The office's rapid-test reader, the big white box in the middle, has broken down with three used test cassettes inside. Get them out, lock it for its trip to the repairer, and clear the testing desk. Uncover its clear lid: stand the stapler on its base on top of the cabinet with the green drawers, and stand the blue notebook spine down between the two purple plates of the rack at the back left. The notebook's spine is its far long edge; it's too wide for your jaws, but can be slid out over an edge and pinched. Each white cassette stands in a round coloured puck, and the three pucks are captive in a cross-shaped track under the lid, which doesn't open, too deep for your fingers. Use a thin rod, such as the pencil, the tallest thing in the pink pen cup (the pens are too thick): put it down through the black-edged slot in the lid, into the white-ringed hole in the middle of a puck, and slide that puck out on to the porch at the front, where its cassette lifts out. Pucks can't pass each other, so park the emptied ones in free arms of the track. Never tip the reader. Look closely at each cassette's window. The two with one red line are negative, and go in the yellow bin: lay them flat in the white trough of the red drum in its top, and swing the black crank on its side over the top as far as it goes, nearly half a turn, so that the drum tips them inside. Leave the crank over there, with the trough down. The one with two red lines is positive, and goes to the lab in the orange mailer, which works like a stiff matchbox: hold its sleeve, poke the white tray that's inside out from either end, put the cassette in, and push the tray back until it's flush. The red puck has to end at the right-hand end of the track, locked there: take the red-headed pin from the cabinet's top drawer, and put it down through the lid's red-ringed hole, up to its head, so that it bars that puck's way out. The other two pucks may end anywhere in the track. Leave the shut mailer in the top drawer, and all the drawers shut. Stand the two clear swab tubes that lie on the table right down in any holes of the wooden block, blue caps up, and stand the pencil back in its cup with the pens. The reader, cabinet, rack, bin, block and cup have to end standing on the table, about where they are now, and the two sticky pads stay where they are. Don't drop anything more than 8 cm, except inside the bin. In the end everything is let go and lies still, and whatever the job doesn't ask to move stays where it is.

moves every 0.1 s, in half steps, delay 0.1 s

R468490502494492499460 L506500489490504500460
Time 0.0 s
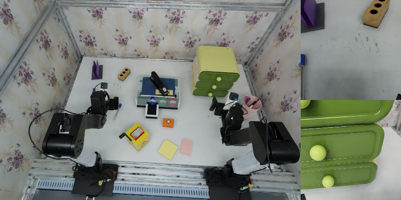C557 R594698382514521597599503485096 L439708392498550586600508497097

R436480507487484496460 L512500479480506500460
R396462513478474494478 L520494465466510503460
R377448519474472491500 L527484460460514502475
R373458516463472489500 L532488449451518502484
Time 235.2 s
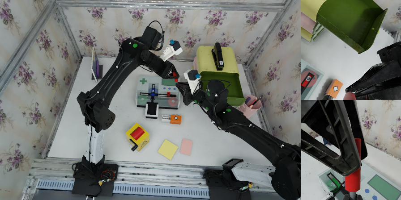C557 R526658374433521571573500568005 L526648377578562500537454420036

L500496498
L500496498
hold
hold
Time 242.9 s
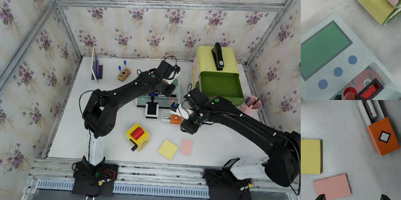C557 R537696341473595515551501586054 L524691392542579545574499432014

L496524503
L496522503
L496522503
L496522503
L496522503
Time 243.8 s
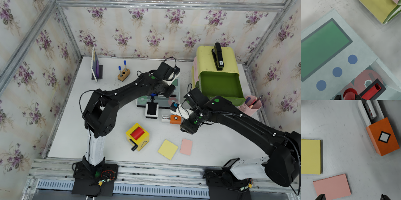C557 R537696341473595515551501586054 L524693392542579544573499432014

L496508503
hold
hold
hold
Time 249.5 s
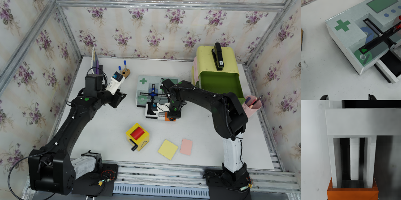C557 R525720364494600497507503600033 L465679375550561561578499437040

R458486513506500507490
R462486512506502507490
R466486511506502507490
R460486512506502507490
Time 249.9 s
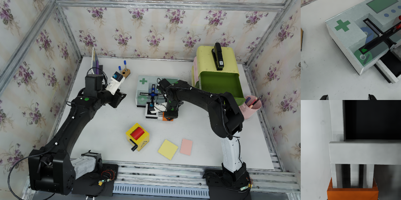C557 R522720364494600497506503600033 L465679375550561561578499437040

R458486513506500507490
R456486513506500507490
R462486512506502507490
R469486510506502507490
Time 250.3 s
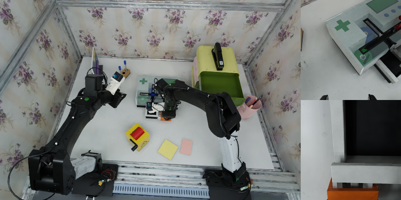C557 R519720365495600497506503600033 L465679375550561561578499437040

R474486511506502509490
R476486511506502509490
R476486511506500509490
R476486511506500509490
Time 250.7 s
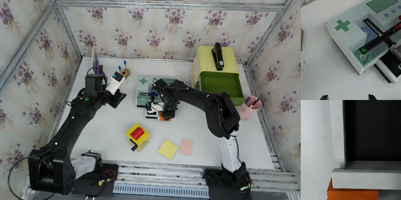C557 R519720365495600497507503600033 L465679375550561561578499437040

R478486511506500507490
R480486510504500507490
R484490509504500507490
R491498504
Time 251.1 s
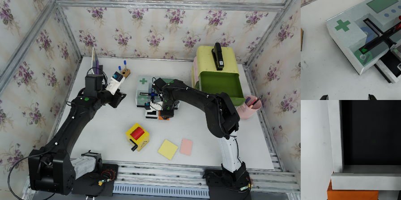C557 R517719366493600499507501600033 L465679375550561562578499438040

R496502501
hold
hold
R514484489500502502490
R531468480500504502490
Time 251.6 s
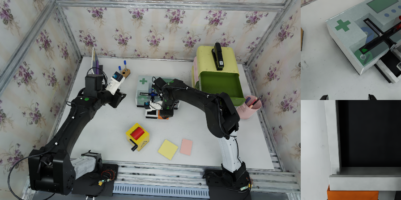C557 R516718366492600500507501600033 L465679375550561562578499438040

R541426469501512506490
R548382464504518507490
R551350461506524507490
R560346453503528505490
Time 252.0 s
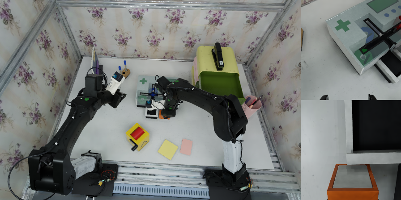C557 R517709363486599503510499599033 L465679375550561562578499438040

R567354446498530502490
R567356446496532501490
R567354446496534501490
R568354443496534503490
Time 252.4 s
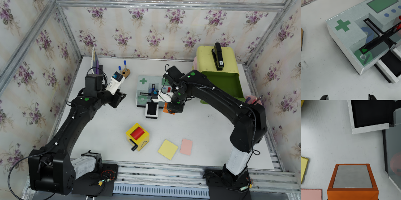C557 R522686358479597509523496597033 L465679375550561562578499438040

R584362450496536503490
R600370457496538503490
R623400483496540503490
R635426501496538503490
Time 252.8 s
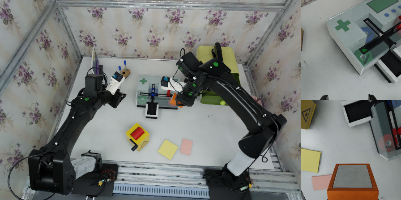C557 R530663356474595515539496592033 L465679375550561562578499438040

R643464520494534501490
R637486533496528503490
R622498537498520502490
R607502535500514502490
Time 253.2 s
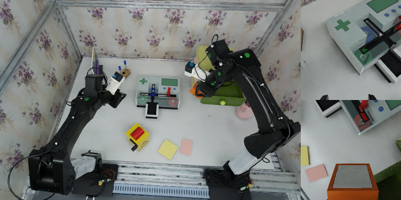C557 R551657363473594521559499581033 L465679375550561562578499438040

R592506532503508504490
R587510536503508504490
R582514541503508504490
R578518543500508502490
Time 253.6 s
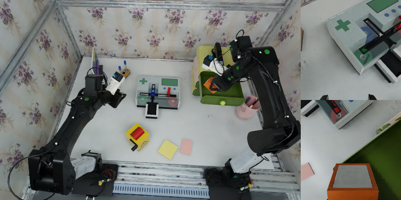C557 R566657370472592526567500574033 L465679375550561562578499438040

R574528542496506499490
R571534541495506495490
R552558526487504484490
R533580512477500476490
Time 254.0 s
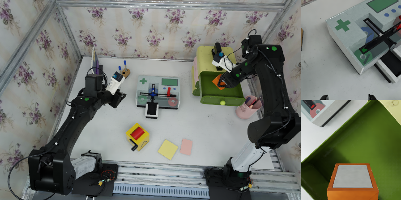C557 R577662378473593526572502569033 L465679375550561562578499438040

R522592498474498471490
R518600490471498469490
R522584487479500476490
R525564491488502482490
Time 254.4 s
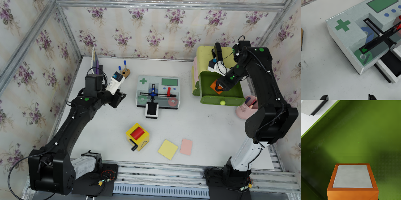C557 R578674379480597515571504570033 L465679375550561562578499438040

R525538491495504485490
R521520492496504489490
R520506490498504488490
R518502486496502491490
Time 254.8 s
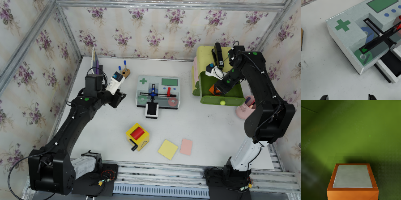C557 R579681380483598513571503570033 L465679375550561562578499438040

R517502484496502491490
R517502482494502491490
R514502481494502491490
R511500484495502495490
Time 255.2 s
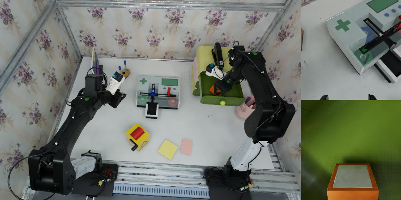C557 R580681380485598514572501570033 L465679375550561562578499438040

R507498484
R504498487
R502496491
R501496496
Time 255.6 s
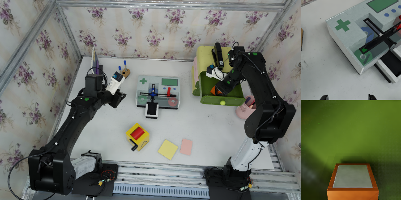C557 R581681378487598512572501570033 L465679375550561562578499438040

hold
R498496502
R498496502
R498498502
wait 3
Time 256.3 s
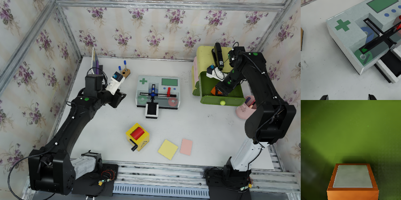C557 R581681378487599511572501570033 L465679375550561562578499438040

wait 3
R498500502502500500514
R498500502502500500513
R498500502500500500512
hold
R500504500
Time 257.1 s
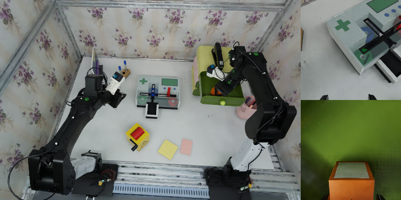C557 R581680378487598513572500569045 L465679375550561562578499438040

R500504500
R502474500503500504500
R502444502506500509500
R500404498515506513500
R499382494520512516500
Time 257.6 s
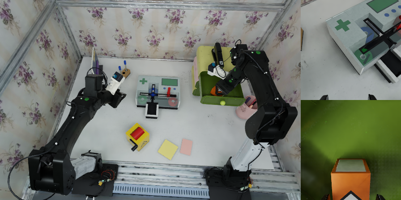C557 R581675379486598516573499569045 L465679375550561562578499438040

R495412466520522516500
R491438445520530516500
R491468424522538516500
R492482430527544515500
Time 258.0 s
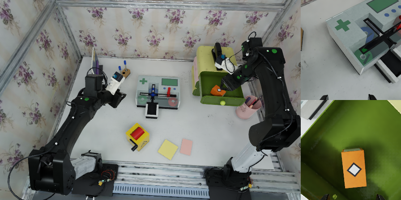C557 R581662373482594528580497560045 L465679375550561562578499438040

R495494444531548514500
R498496458533550512500
R501504473535550509500
R505514483535552509500
